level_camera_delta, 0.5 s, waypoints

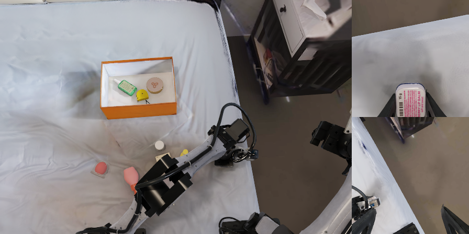R 423 638 201, 20 88 43, 90 0 -43, 92. L 195 939 223, 29 96 -4, -12 -1 -99, 37. Camera 954, 0 92 39, 100 0 0

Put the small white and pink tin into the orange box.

R500500500 L492444505500496503463
